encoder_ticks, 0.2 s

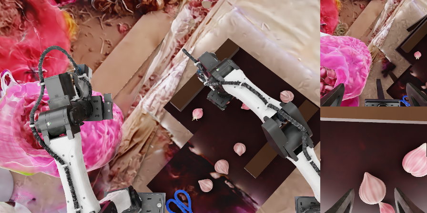R joints 40 143 122 -70 0 -10, 364 2 32, -1 -1 -100, 77 -64 0, 60. L joints 14 78 97 -85 5 12, 272 361 323, 42 1 -91, 1 -100 0, 94. Camera 5 -15 1280, 25 19 -95, 3 -98 -19
2508,3679,3441,1255,2049,1939,60,2203,2939,3154,1082,2109,2184,94

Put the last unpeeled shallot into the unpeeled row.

2508,3694,3436,1268,2047,1940,62,2203,2939,3154,1082,2109,2184,94
